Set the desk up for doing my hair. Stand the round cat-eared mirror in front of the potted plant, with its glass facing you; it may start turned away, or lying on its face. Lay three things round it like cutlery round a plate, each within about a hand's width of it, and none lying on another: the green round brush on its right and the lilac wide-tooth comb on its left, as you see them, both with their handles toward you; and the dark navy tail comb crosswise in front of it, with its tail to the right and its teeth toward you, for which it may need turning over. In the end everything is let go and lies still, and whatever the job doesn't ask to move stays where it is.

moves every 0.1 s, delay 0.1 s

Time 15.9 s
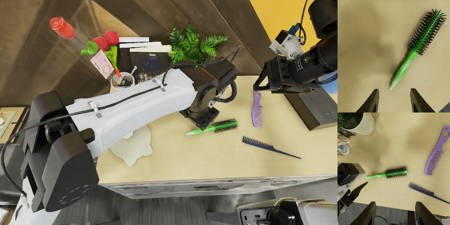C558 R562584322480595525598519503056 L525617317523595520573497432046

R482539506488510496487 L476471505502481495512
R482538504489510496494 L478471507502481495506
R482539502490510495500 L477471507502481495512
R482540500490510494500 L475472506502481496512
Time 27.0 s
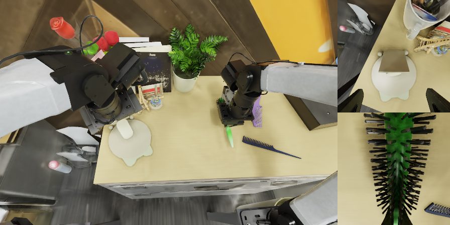C558 R554631318501600497600499503007 L462603311488594533586493550090

R503505504
R503506504
R503504504
R503504504
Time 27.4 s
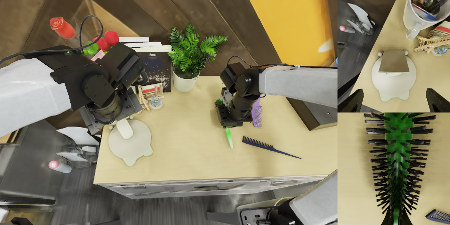C558 R554633318501600497600499505007 L462603311488594533586493550090

R503504505
R503505505
R503502504
R503500504
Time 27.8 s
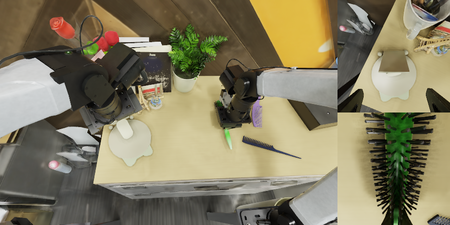C558 R554635318501600497600499506007 L462603311488594533586493550090

R503498505
R503498506
R503498506
R503498506
R502498505
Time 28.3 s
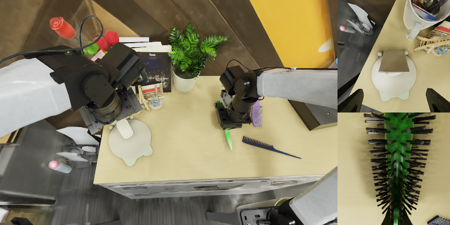C558 R554636318501600497600499505007 L462603311488594533586493550090

R500498504
R499498504
R499498503
R499498503
R499498503
R499498503
R498498503
R498498503
R498498503
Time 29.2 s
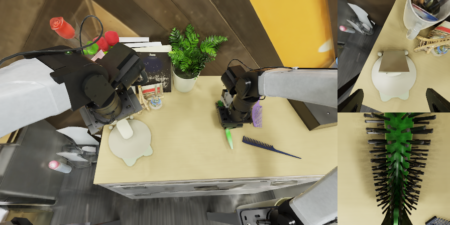C558 R555636318501600498600500505007 L462603311488594533586493550090

R499499502
hold
hold
hold
R499499500500499500524
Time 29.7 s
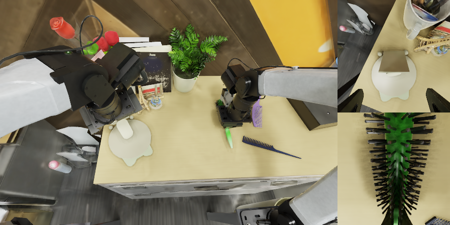C558 R555635319500600498600500505007 L462603311488594533586493550090

R499499500500499500524
R500500499500500500515
hold
R500501498
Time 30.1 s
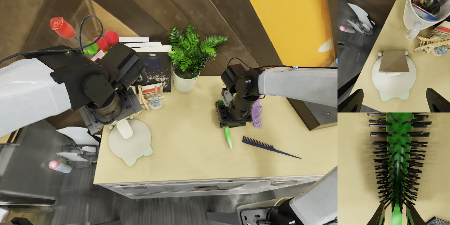C558 R555635319500600499600500505030 L462603311488594533586493550090

hold
R500490498 L499513504
R499479498500500501500 L498524508
R498480500 L498522507
R494475501502501506500 L498524507
R492473497501502509500 L500527508
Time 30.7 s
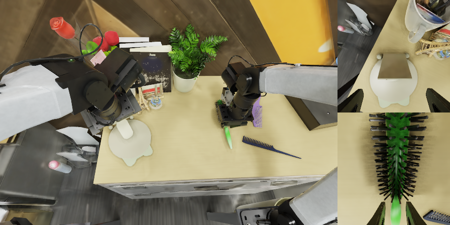C558 R555633318501600496600499505030 L461607313489593534585491551090

R490472496501502511500 L499530507497502501500
R490474498502502511500 L499528505496502502500
R492480499502502508500 L500520503497502501500
R493482498502502508500 L502517503497502501500
